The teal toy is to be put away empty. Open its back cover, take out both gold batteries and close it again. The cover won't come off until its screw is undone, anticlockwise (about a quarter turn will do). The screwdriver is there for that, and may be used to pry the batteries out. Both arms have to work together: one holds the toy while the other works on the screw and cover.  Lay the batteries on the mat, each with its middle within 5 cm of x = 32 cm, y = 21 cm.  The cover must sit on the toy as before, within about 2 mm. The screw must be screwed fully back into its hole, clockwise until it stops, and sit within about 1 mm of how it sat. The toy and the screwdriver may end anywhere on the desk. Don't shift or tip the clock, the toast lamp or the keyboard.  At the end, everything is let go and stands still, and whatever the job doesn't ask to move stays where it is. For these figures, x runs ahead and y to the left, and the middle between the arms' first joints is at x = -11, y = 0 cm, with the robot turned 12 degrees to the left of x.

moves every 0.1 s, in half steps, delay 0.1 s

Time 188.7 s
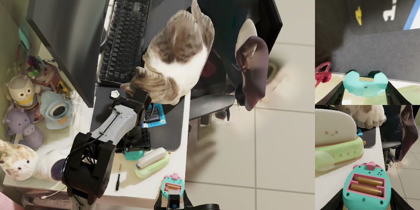C564 R517804323500528596600500500069 L486806356501599486600500508064

R499504497495502497500 L499506497499500502507
R499504497495500497500 L497506496
R499504497495500497500 L494506499
R499504497495500497500 L496506500
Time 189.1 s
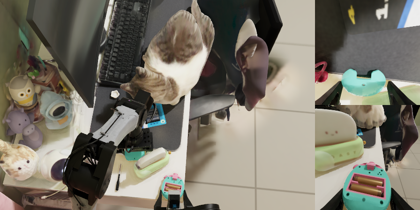C564 R517804323500528596600500500069 L487806356500599487600500506071

R499504497495502497500 L496506500
R499504497495500497500 L496506500
R499504497495500497500 L496504500
R499504497495500497500 L496500498
R499504497495500497500 L496498498
R499504497495500497500 L496496500
R499498497493498496500 L495486497
R498492499493496496500 L495476497
R495492497492488498500 L489454495
R491494495493482496500 L484432492
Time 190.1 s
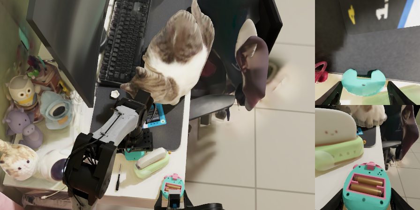C564 R517804323499530595600501501069 L487806356500599487600501506071

R487494495497476496500 L475406487503500499500
R483496494499474493500 L472382488513504497500
R482496495501480494500 L479390494515504497500
R479494494500480496500 L474394480520508497500
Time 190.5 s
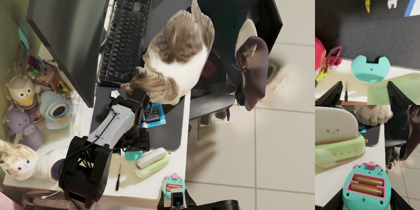C564 R518804323491532594600501509069 L485799354501599487600500507071

R477494493501478498500 L464406464521512499500
R477494493500480500500 L464422461518512500500
R473494491501478498500 L464432452522512500500
R471494490501478498500 L465446442527514500500
